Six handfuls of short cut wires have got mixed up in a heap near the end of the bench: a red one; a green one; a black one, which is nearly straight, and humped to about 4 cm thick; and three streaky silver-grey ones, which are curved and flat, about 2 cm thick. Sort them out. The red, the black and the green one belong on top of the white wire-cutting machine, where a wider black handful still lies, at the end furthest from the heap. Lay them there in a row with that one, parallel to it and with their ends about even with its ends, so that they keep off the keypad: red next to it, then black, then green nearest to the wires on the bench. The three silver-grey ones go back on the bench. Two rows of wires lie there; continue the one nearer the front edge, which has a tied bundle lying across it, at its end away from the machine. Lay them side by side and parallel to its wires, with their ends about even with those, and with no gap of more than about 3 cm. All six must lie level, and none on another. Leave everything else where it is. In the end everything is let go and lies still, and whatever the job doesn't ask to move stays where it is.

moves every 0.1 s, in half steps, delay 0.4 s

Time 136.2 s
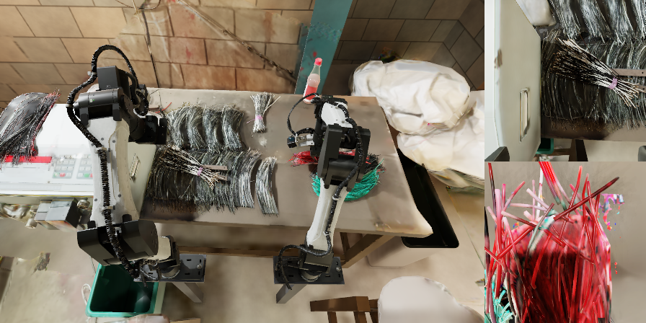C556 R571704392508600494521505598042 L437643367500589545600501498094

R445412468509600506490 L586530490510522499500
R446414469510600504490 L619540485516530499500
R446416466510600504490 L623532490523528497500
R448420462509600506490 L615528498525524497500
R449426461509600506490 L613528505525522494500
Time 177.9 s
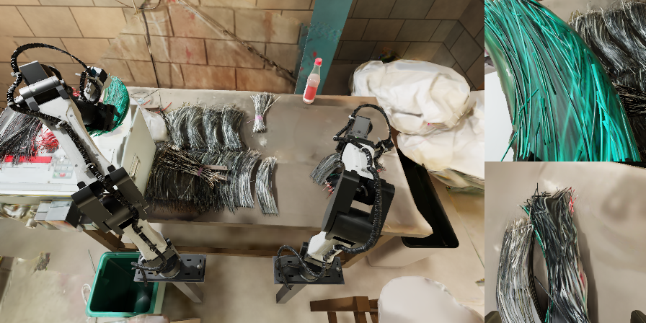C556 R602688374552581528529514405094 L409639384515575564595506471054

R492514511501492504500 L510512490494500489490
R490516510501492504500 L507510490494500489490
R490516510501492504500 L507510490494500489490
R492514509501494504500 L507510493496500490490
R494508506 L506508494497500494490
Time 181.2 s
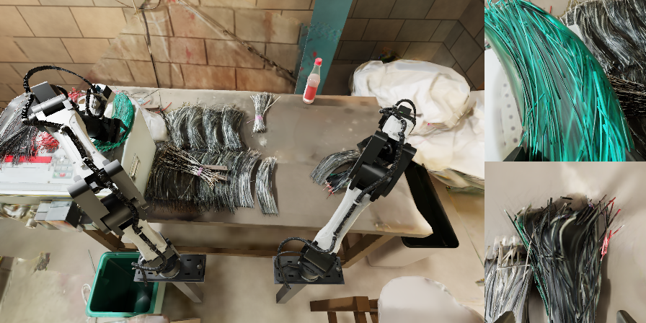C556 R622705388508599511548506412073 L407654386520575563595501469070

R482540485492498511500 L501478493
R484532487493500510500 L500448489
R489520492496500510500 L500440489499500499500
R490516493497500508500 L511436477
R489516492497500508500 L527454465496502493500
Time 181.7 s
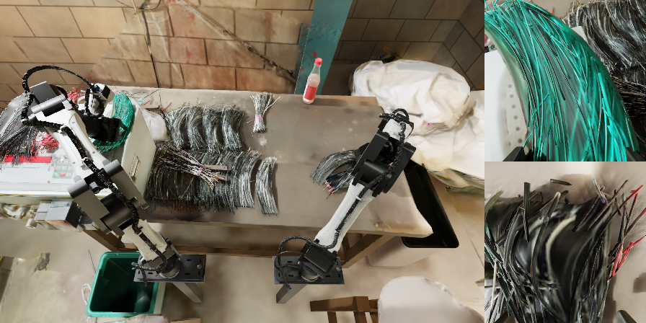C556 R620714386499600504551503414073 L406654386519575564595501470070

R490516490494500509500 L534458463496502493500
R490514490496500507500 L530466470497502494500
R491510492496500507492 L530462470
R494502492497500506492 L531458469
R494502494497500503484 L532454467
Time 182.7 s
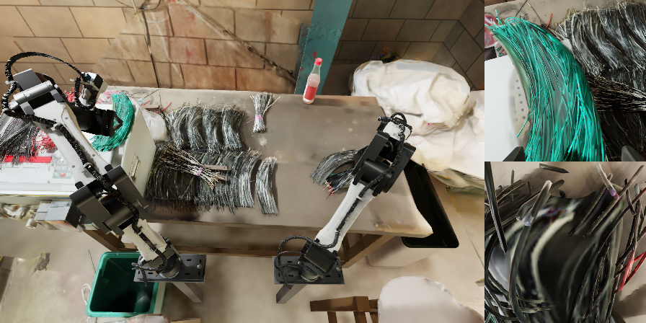C556 R619717385497600503551504414053 L409640380519575564596500471070

R497502494497500500484 L524464476
R497502494497500500492 L521468479
R497502494497500500492 L518470484
R496500496499500501492 L517474486
R496500496 L516474487
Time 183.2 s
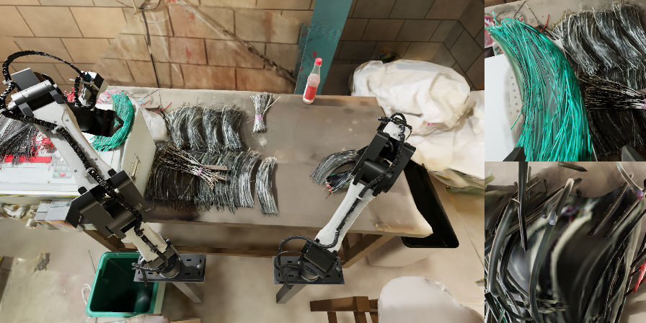C556 R619717385496600503551505414042 L411638378520575564596499472070

R496500496 L516476487
R496500496 L514476489
R496502496 L513480490
R499502496 L510486493
R497500497 L506496494
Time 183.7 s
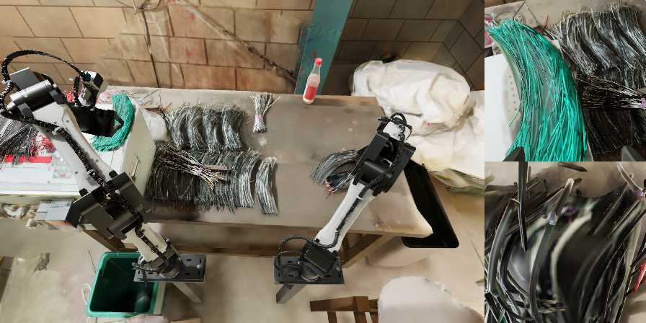C556 R619717385496600503551505414042 L411637377520574564596499472070

R499500496 L501500499
R499502496
R499502496
R499500496 L497502503
R499500496
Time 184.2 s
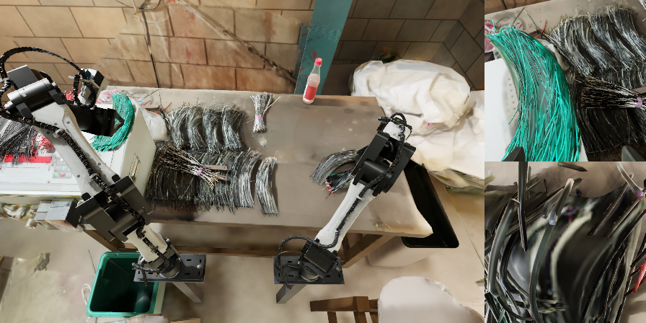C556 R619717385496600503551505414042 L413634375520573565595501470070

R497502497
R497502497
R499500496
R499500496
R499502496
R497502497
R497500497
R497502497
R497502497
R496472496 L525502491500504500500
R491444494 L555504481499508499500
R487418493 L580506470499512499500
R492416497 L572504473500510500500
R484402513507498493490 L572506473500508500500
R480388531517496486490 L573514474497508497500
R473372538523494483490 L583522473496510496500
R480378545525494480490 L559516480497506500500
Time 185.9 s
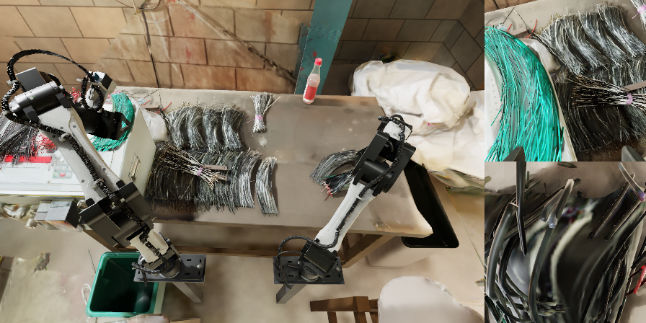C556 R614716380489599494551501414042 L422634372523573564594501465070

R465392541524494482490 L558518481499504501500
R451414536523492483490 L561524484499504501500
R436426533521492484490 L575532481496506501500
R455430537523494483490 L551524486
R459424544525494483490 L547524490499500504505
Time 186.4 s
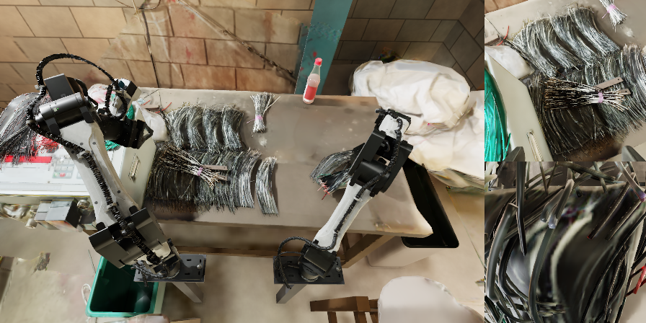C556 R607706380489599493555500417042 L436634367530572562590499457070

R456424544527494482490 L549532493499500504505
R444424540525492483490 L565540491499504504500
R455430543525494483490 L547530496
R454428544527494484490 L541530501503496506500
R452430540527494484490 L545534505503496506500
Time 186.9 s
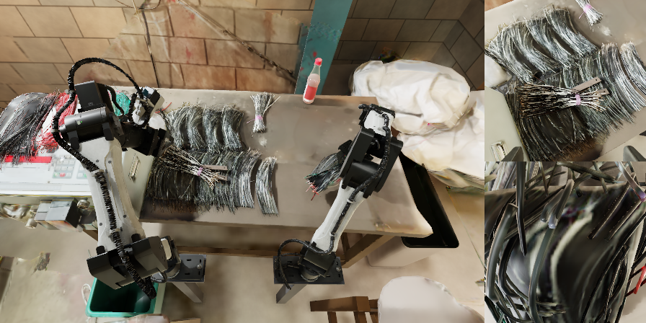C556 R594703379488599489561499421042 L450637363536572559587498450074

R439430536525492486490 L561544504501500504500
R452432540525494486490 L540532508504496504500
R449430540527494487490 L537532514507494504507
R446432537527496487490 L542534517507494504507
R435430534527494487490 L562542514507500504500
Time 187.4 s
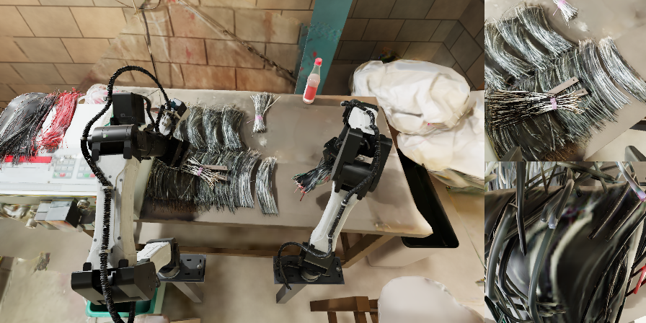C556 R581700379491599488567498426042 L465644359541574554581497442075

R446432534527494490490 L542530517508496503500
R445432536527494490490 L540530520510492501505
R444434534527496490490 L545530520513494501505
R431432536528494491490 L565538514511498503500
R441432537530494493490 L548528517510496501500
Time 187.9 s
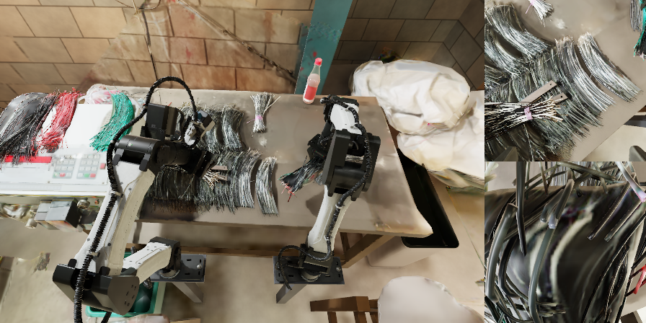C556 R568696380493599488573497432042 L478651357545575548576496435081

R441430537530494493490 L545526522511494500500
R438428537530496496490 L552532527511494500500
R431424541530496496490 L565544520510498501500
R438424546533496496490 L554536520508496500500
R445426547534496497490 L541528524511494500508
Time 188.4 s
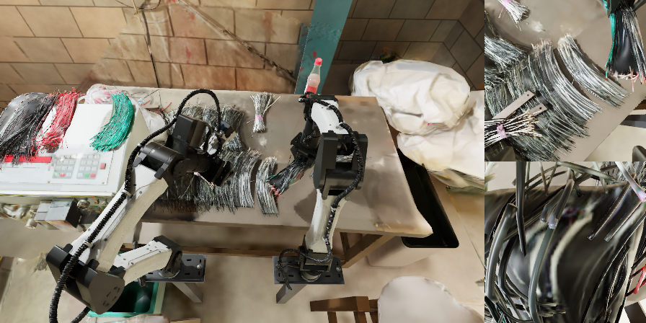C556 R554694379496599486579494439042 L490657356549574547572496431085

R456432544531498497490 L535522524511492500508
R459434544530500498490 L537524520511494500500
R461436545531500500490 L533524518508494500500
R465442544531500500490 L524522518508494500500
R470448541528500500490 L520518520508492500500
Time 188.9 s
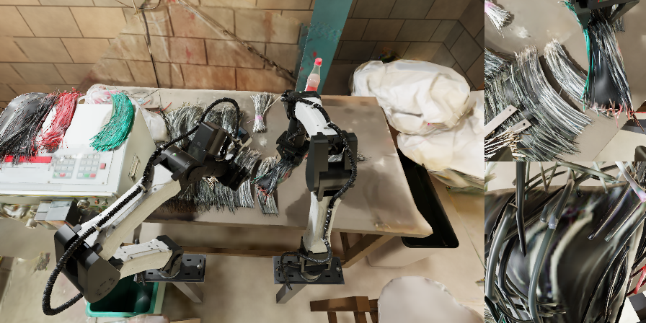C556 R543691379498599485582493444042 L501663355551574544568497427092

R472446543528500500490 L517518517508494500500
R472446545528500500490 L516518515507494501500
R472450545528500500490 L514518514507494501500
R472454545528500500490 L516520513507494501500
R478458543527500501490 L511518514507492501500
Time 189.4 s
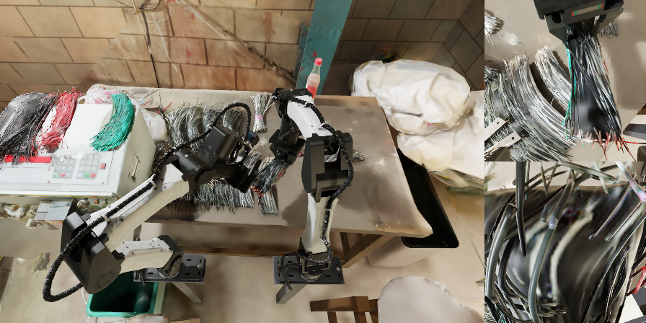C556 R538689379499599486584493446042 L507666356553573544566497425092

R483460545527502501490 L506516514508492503500
R486460545527502501490 L501512516508492503500
R487460547527502501490 L500512514506492503500
R487460547527502501490 L499512513506492503500
R487460547527502501490 L499512513506492503500
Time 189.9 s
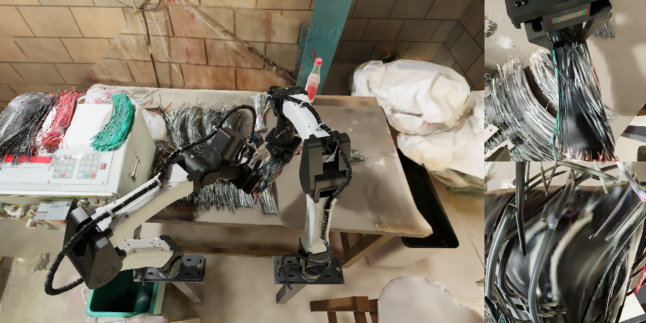C556 R535687379500599487585493447042 L510667356553573543565497424092

R489466540524502501490 L499510510506494503500
R492478528518502501490 L499506507504494501500
R496486521513500501490 L500502506
R497486517513500501490
R499486513510500501490
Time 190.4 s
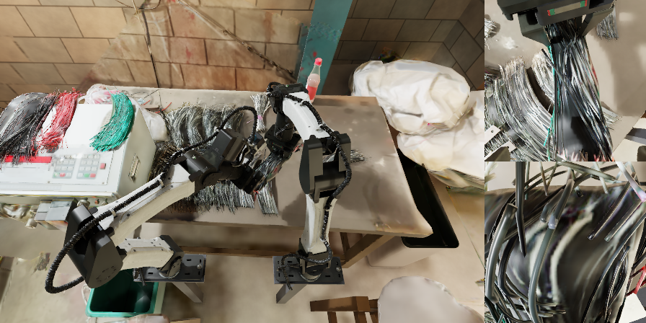C556 R534684381500600492584496446042 L510668356552573545567498425092

R499490507507500501490
R499490504
R499490501
R500492500
R500494500
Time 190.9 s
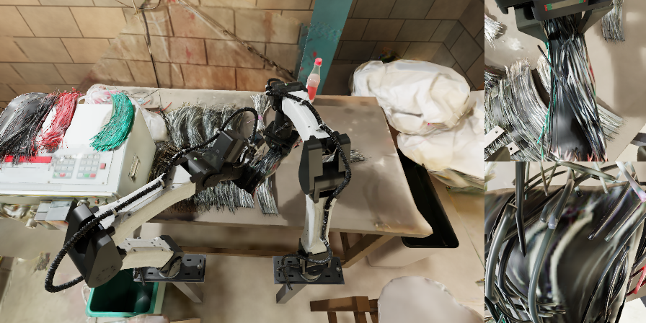C556 R533683384500600497584498446042 L510668358551572548569500427093

hold
hold
hold
hold
L513522513500504497500
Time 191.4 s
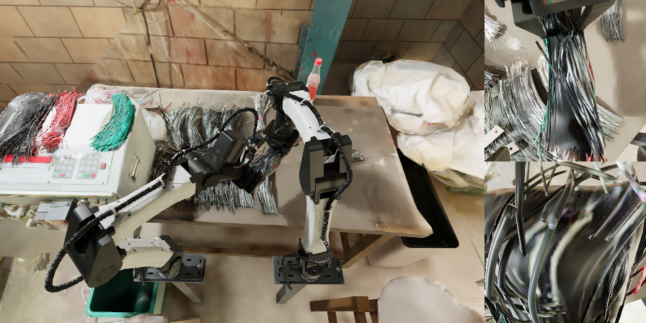C556 R533682385499600499584500446042 L510669358551572548569500427093

L524542527499506496500
L534552537499506493500
L530530530503506492500
L528510531506506489492
L530500530508506489492
L528506531507506490495
L523510525504504493500
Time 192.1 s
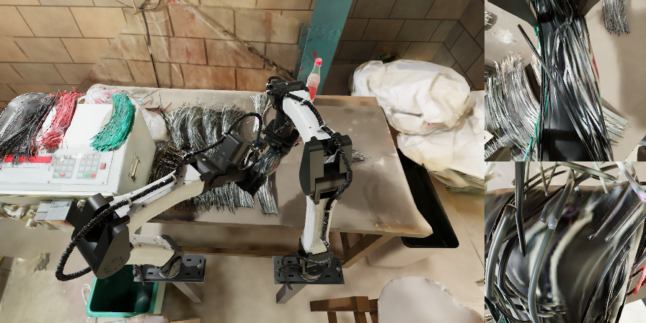C556 R533682385499600499584500446042 L513679360550575544568499427093

L518506521504504493500
L516502518504504493500
L513500516503504494500
L511502514501504496500
L511504514
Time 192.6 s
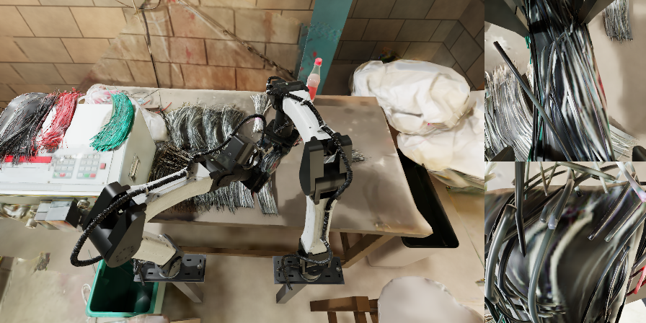C556 R533682385499600499584500446042 L517681364552572546567498426085

L513504516501504496500
L511498514503504494500
L509494511503504494500
L506490508503504494500
L504492507
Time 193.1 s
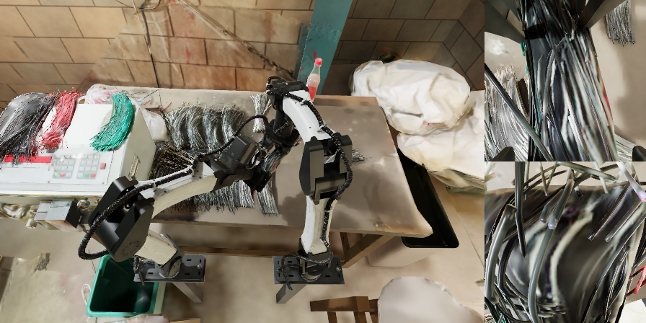C556 R533682385499600499584500446042 L519684365553572546567498426085

L503492506
L503494506501504496491
L501494504501502499491
L501496504501502499482
L501498501500502500482
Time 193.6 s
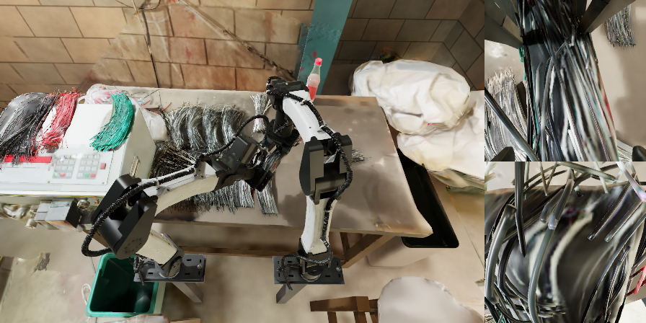C556 R533682385499600499584500446042 L520684366553571546567498426085

L501498501500502500482
L501498501500500500482
L501496501500500500482
L501496501500500500482
L501496501500498500482
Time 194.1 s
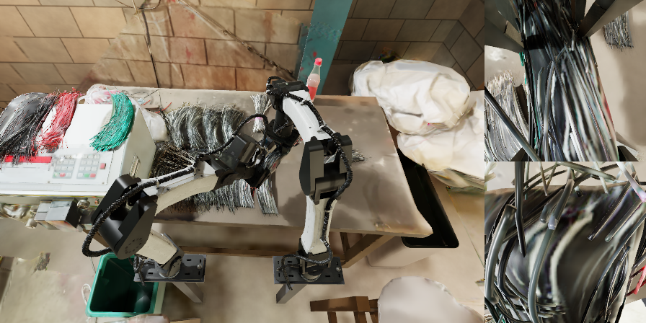C556 R533682385499600499584500446042 L520684367555570545566497425056

L501496501500500500482
L503496500500500500491
L503496500501500501491
L503496500503500500491
L503496500
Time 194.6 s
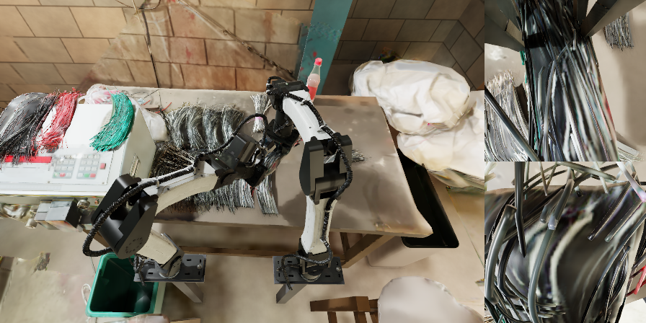C556 R533682385499600499583500444042 L520684367555570545566497425042

L501496501
L500496503
L500496503
L500496503
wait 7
R500500497500498500530
R500502497500498500530
R500502500500504500520
R500502500500510500500
R500502500500510500500
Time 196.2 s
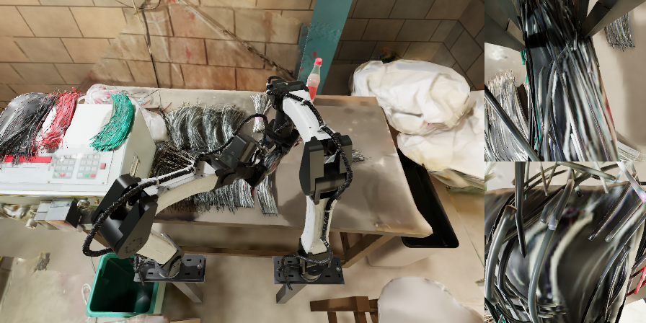C556 R533682385499600499585500447051 L519684367554570546567498426041

R500502500500510500500
R510460507501510499500
R518418513503510497500
R557406503518520484506 L460480483499494499490
R595432478524532470506 L421462466499490499490
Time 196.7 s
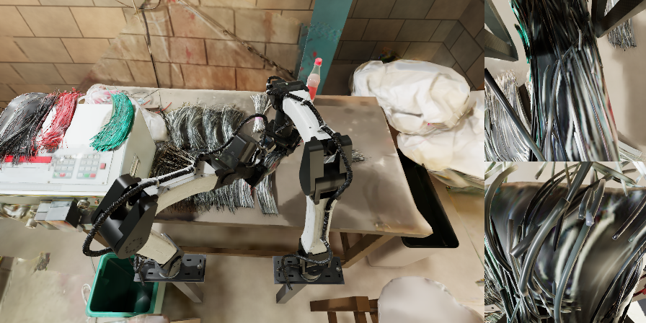C556 R533682385499600499586500449071 L519684367554570546566498425041

R633464451524542456509 L384440464499482499490
R645456456535546448506 L363430474499474499490
R647448474545546443509 L364436489494472503490
R648448487548546438507 L370448495490472507490
R650450491545546435510 L377440499490472507490
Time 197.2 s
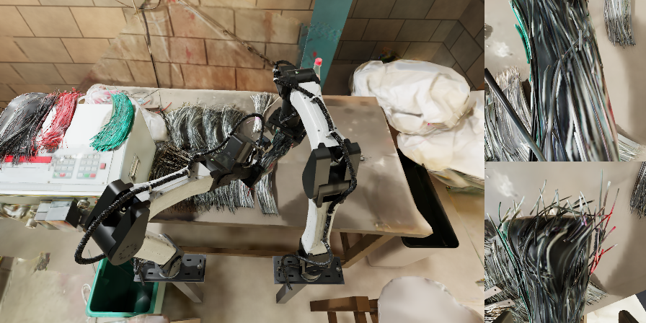C556 R539668384504600508581501441077 L514680365553570548568498427041

R653450491542546432506 L381422501494474503490
R613460500532534448500 L384412500496474501490
R572470510525522463500 L385412499496474501490
R538480518517512477500 L388418496496476501490
R526490517513508484500 L391424496493478501490
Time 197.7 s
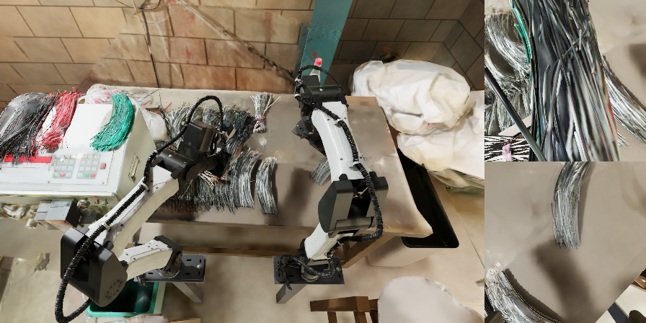C556 R566659373542588522560492420093 L485663368539570561585499447040

R520492514510508487500 L393430498492478500490
R518494513508506489500 L397434502489478500490
R516496510508506491500 L438464495490490499490
R510498507506504494500 L479490487490500496490
R507498504 L508510480490508496490
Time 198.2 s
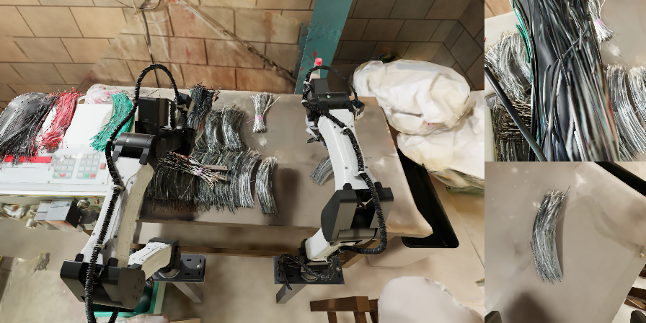C556 R573656373554581525553491415093 L460643373522568570595502469040

R504496501 L514510483491508494490
L511504489496508496490
L511502491497506494490
L508500494499504496490
L506498497
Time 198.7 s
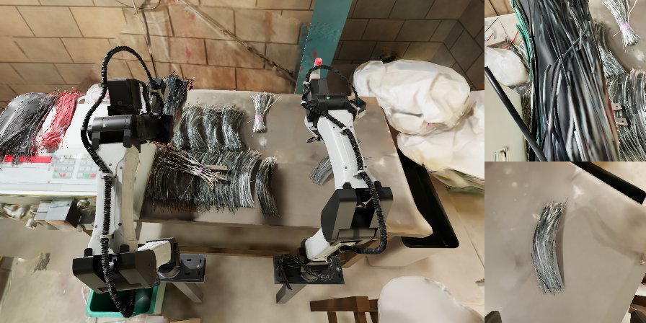C556 R575656374558577527550492414093 L450638374516570569597502476040

hold
hold
hold
hold
hold
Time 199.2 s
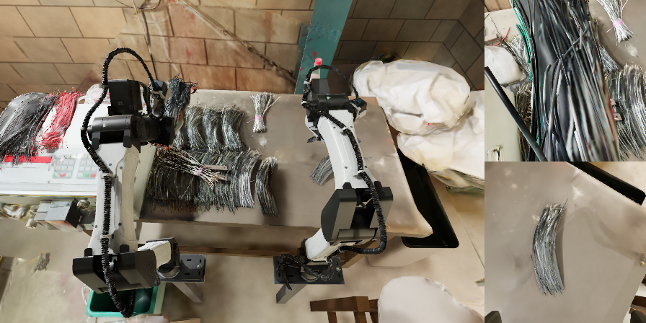C556 R576656374558577526550492414093 L452639373519571568596500474040

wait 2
R506524514494500506500 L469498503499496499490
R511546531489500511500 L439496507499494499490
R516564544485500516500 L421496512497492500490
R513582561480498517500 L418502512494496500490
R509584571480496520500 L425506510496502499490
R506574571486496520500 L429508506496502499490
R507570569487496521500 L431510505496502499490
R509574568487498521500 L431508505497504497490
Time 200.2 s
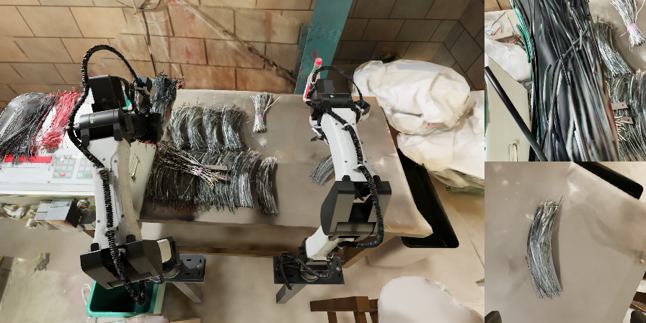C556 R580663376555581519547488412093 L440637375514571569598499481040

R509574565486498520500 L432508506497502497490
R509580565485498521500 L428512505
R509582562483498523500 L431516505497502497490
R509580559483498523500 L432516503499502496490
R502560538486496517500 L431516505497500494490
